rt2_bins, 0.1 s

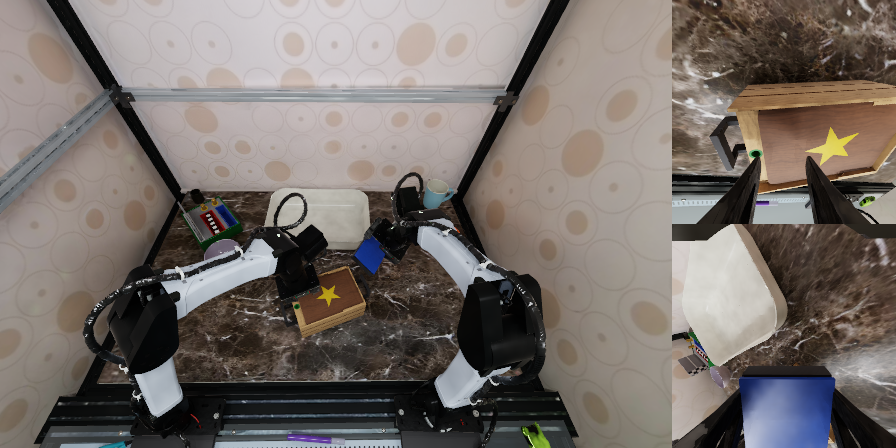R 396 -183 145, 36 35 -86, -49 -72 -50, 76. L 264 22 101, 4 -13 -99, 33 -93 14, 45. Camera -58 -53 795, 64 -2 -77, -1 -100 1

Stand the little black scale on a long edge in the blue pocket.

0 128 128 128 128 128 128 77 132 122 132 116 121 124 132
